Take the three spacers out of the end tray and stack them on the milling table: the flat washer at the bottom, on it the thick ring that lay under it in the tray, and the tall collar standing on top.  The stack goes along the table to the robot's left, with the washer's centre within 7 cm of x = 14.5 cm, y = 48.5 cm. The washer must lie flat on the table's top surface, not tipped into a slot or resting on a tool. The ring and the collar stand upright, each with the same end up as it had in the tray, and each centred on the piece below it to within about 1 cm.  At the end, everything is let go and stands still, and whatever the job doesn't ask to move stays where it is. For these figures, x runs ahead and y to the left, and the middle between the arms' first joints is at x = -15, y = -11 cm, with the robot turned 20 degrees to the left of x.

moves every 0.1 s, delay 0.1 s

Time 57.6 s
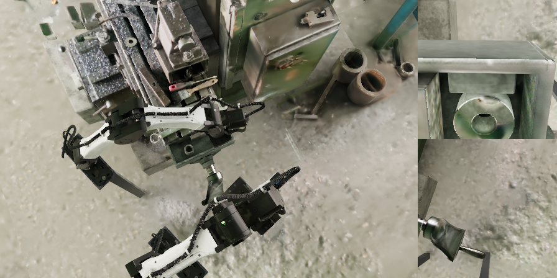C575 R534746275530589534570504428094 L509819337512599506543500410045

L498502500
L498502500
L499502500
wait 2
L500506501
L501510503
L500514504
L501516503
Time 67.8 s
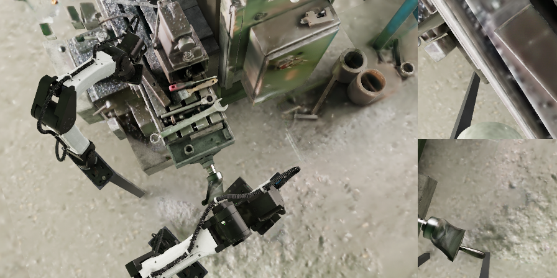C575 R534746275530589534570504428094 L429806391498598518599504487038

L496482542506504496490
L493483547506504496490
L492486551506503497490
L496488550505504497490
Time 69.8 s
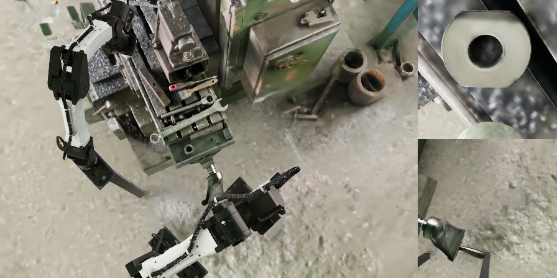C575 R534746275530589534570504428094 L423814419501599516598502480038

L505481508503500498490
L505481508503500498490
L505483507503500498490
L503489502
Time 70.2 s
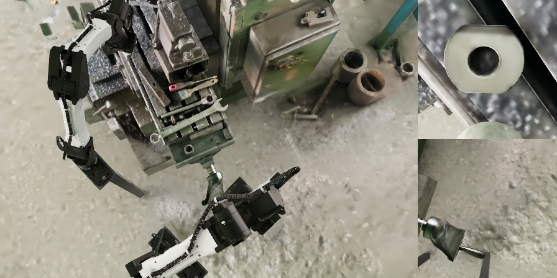C575 R534746275530589534570504428094 L424811422503598519598501480038

L501494499
L501495499
L501494500
L501494501
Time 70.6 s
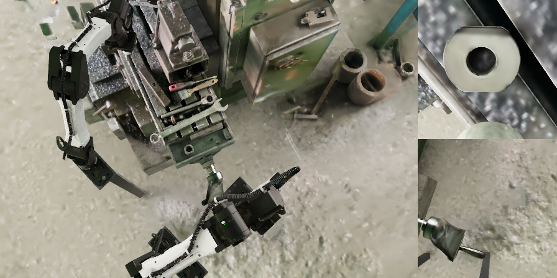C575 R534746275530589534570504428094 L424811421503598518598501480038

L501494502
L501494502
L501494502
L501495502
L501495502
L501495502
L500496501
L500497501
hold
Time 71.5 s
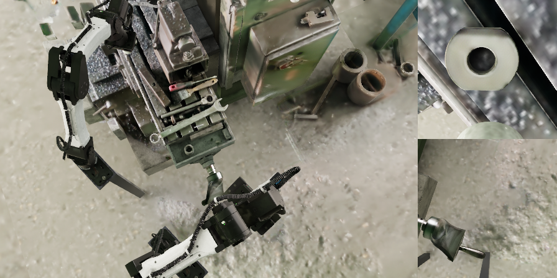C575 R534746275530589534570504428094 L424809422503598519598501480038

hold
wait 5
L501502506
L501503511
L503506519
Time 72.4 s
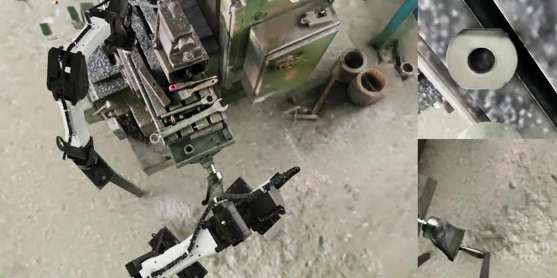C575 R534746275530589534570504428094 L424807423504598521598501480038

L503515521
L501525517495500502490
L499531510493500502490
L497530506493500502490
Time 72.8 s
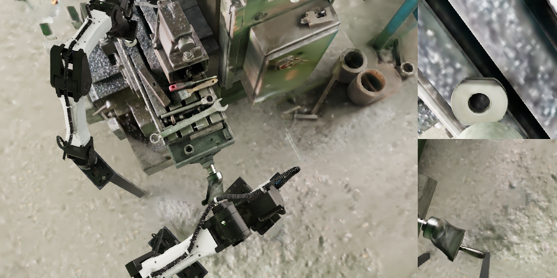C575 R534746275530589534570504428094 L427806431505597525598500480038

L496527506493500502490
L497525505494500502490
L496527502495500502490
L495530499494501502490
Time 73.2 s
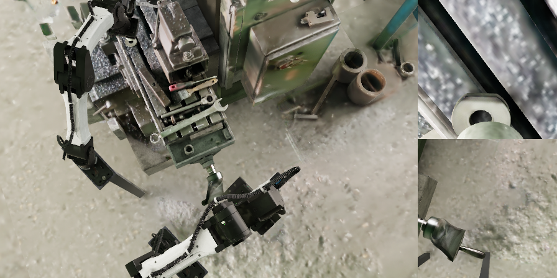C575 R534746275530589534570504428094 L427807434504597524598500480038

L495529498494501502490
L495532498494501502490
L495532499495501502490
L496530499495501501490
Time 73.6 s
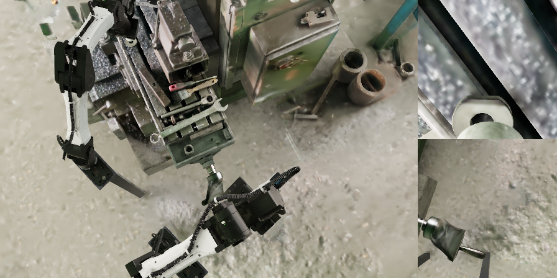C575 R534746275530589534570504428094 L426808433504597523598500481038

L496529499495501501490
L496529499496501501490
L497529499496501502490
L497528499496501502490
L497528499496501501490
L497525498496501501490
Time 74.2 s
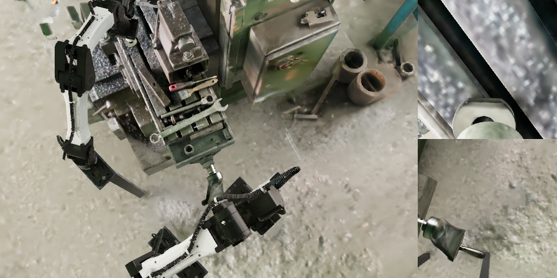C575 R534746275530589534570504428094 L426811434504598521598500481038

L497517498497501501490
L499507499
hold
hold
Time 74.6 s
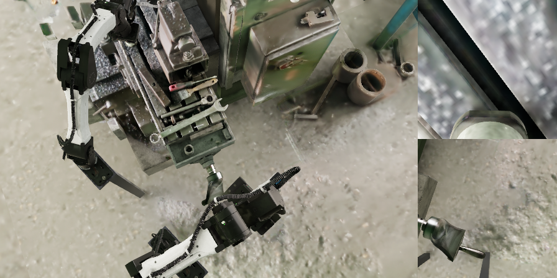C575 R534746275530589534570504428094 L425815433503598519598501480038

hold
hold
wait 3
L500499499500500500523
L500499499500500500523
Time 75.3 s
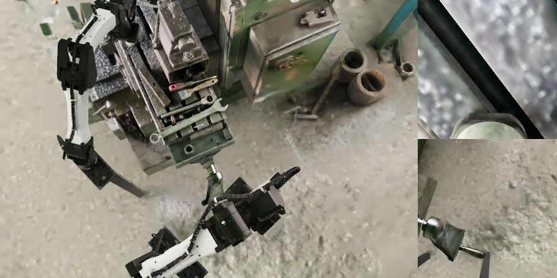C575 R534746275530589534570504428094 L425815433503598519598501480052

L500499499500500500515
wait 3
L501490501502500499500
L501480503504500499500
L501466504508500498500
L501452505511500497500
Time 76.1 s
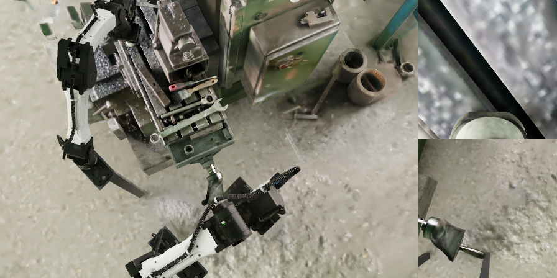C575 R534746275530589534570504428094 L425814433503598520598501480060

L501445504512500497500
L501445503513500497500
L498459491508499498500
L495472480503499500500
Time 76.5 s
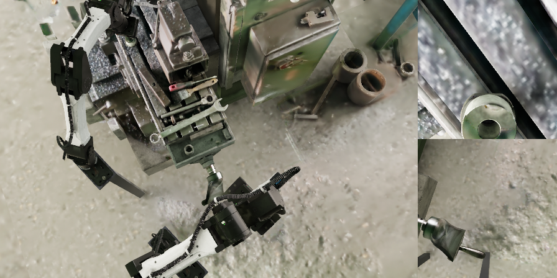C575 R534746275530589534570504428094 L425801432506595529598500480060

L494482469499498501500
L493487462496497501500
L492489462496496501500
L498490460497495501500
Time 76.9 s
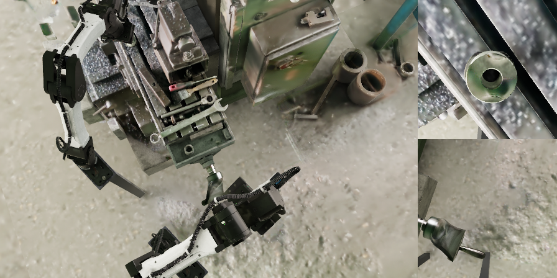C575 R534746275530589534570504428094 L422799422505597525598500481060

L505493458498494501500
L511495455499494501500
L509493469501494501500
L510493474503492501500
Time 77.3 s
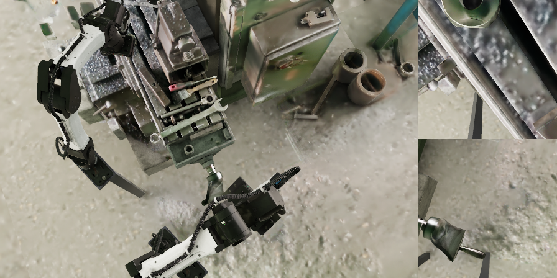C575 R534746275530589534570504428094 L426800408505598520598499482060

L512494475505491501500
L515497468505491502500
L513495476506492502500
L512494480507491502500
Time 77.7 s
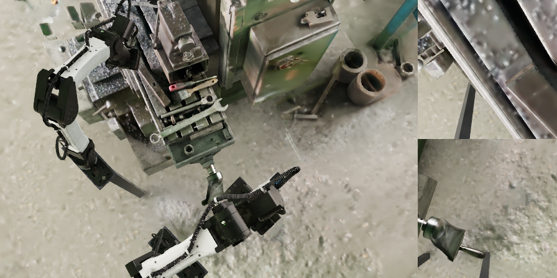C575 R534746275530589534570504428094 L431801396504598519599499485060

L512495479508489502500
L514497472507489502500
L512495479507490501500
L511495480508489501495
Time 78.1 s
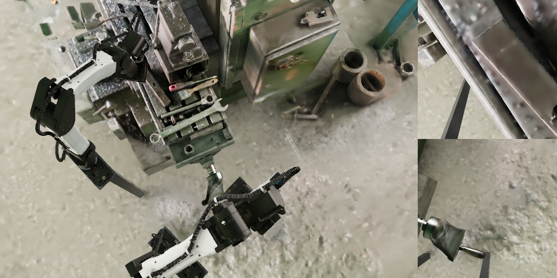C575 R534746275530589534570504428094 L437803386503598521599500488060

L511497478508489501495
L514498471508489502500
L511496479507490501500
L510496481508488501500
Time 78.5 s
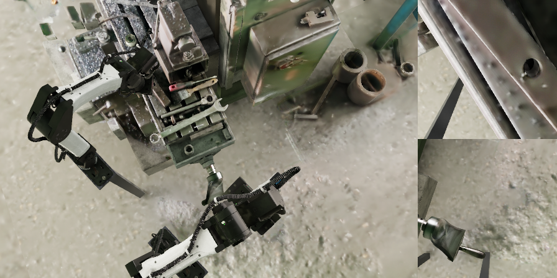C575 R534746275530589534570504428094 L443804375501597523600501492056

L511497479508488501500
L513499473508488501500
L511497479507489501500
L509497480507488501500
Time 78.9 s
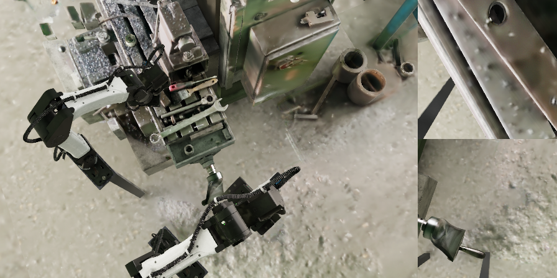C575 R534746275530589534570504428094 L449806365500597525600501496056

L510497478506487501500
L512499472506488502500
L509500477505489503500
L506502478504488504500
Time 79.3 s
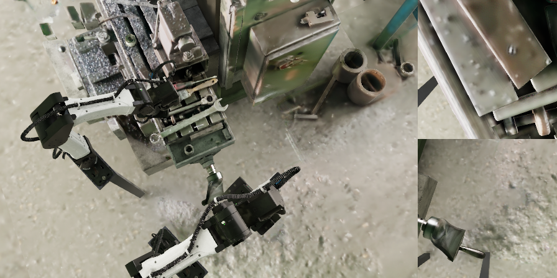C575 R534746275530589534570504428094 L457806355503596527600497501056

L507504478503487506500
L512504474504488506500
L512500479504490504500
L511499480504489504500
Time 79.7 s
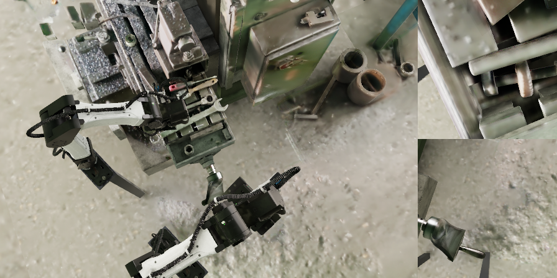C575 R534746275530589534570504428094 L463809344500597526600499507056

L512499480504488504500
L516500475504489505500
L511500479504491505500
L511501480504490505500
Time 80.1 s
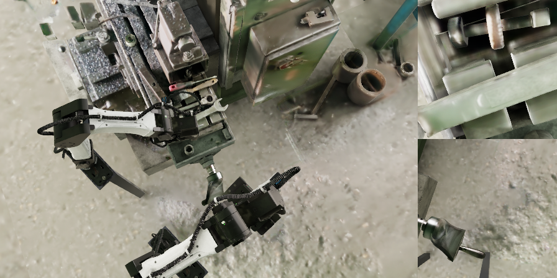C575 R534746275530589534570504428094 L470810335499597525599498512056

L511501481503489505500
L514502480503490505500
L507501484503493505500
L504502490502493505500
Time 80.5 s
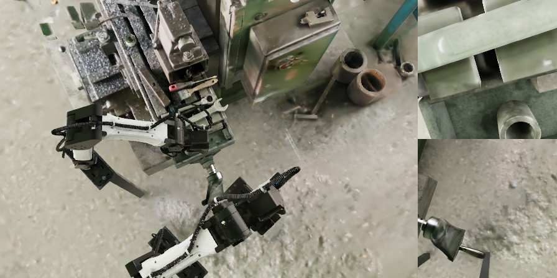C575 R534746275530589534570504428094 L477811328498597525598498518056

L503503495502494506500
L506504495502495506500
L505505494502496506500
L502504494502497506500
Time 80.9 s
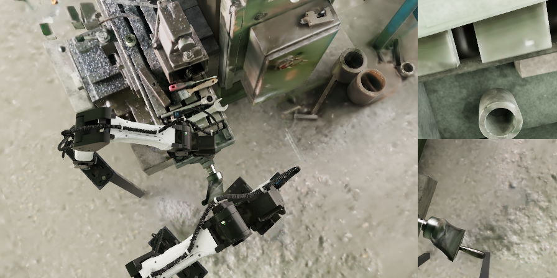C575 R534746275530589534570504428094 L481812327497597525598498521056

L498502496502497506500
L498502497502497506500
L498502498502498506500
L499504498502498506500
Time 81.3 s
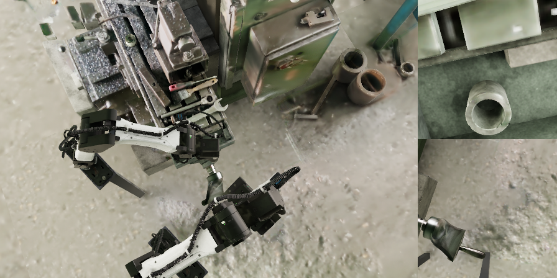C575 R534746275530589534570504428094 L483813325497597525597498522056

L499504498502498506500
L497503498502498506500
L495501499502498506500
L493500499502498506500
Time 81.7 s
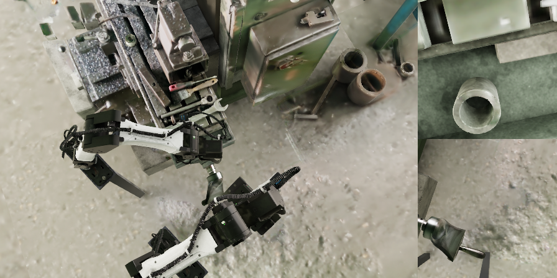C575 R534746275530589534570504428094 L485814325497597524597498523056

L492500500502499506500
L492501500502499506500
L492501500502499506500
L492501500502499505500
